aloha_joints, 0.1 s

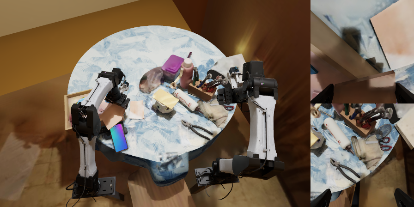R joints -14 76 97 -84 -5 -12, 271 -360 297, 46 -1 -89, -2 -100 0, 95. L joints -17 130 118 -78 0 14, 424 178 83, 1 -1 -100, -51 -86 0, 88. Camera -139 -7 942, 54 -3 -84, -9 -100 -2
[-0.298, 2.267, 2.065, -1.358, 0.008, 0.237, 0.93, -0.238, 1.334, 1.688, -1.463, -0.095, -0.201, 1.00]

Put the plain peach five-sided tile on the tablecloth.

[-0.300, 2.272, 2.107, -1.403, 0.012, 0.235, 0.50, -0.238, 1.334, 1.688, -1.463, -0.095, -0.201, 1.00]
